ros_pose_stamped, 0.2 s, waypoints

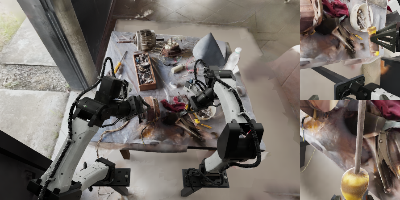R 265 -161 164, -2 40 -92, 46 -81 -36, 25. L 195 60 282, 34 -64 -69, 1 -73 69, 61. Camera -154 20 884, 55 1 -83, 1 -100 -1
right_pose: {position: {x: 0.2646, y: -0.1607, z: 0.1637}, orientation: {x: -0.951, y: -0.235, z: -0.039, w: 0.198}}
right_gripper: {position: 0.0249}
left_pose: {position: {x: 0.1949, y: 0.0603, z: 0.2825}, orientation: {x: 0.915, y: 0.069, z: 0.158, w: 0.364}}
left_gripper: {position: 0.0614}

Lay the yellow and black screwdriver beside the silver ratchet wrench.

right_pose: {position: {x: 0.2671, y: -0.1203, z: 0.1872}, orientation: {x: -0.952, y: -0.151, z: -0.036, w: 0.263}}
right_gripper: {position: 0.0000}
left_pose: {position: {x: 0.1950, y: 0.0604, z: 0.2826}, orientation: {x: 0.915, y: 0.070, z: 0.159, w: 0.364}}
left_gripper: {position: 0.0621}
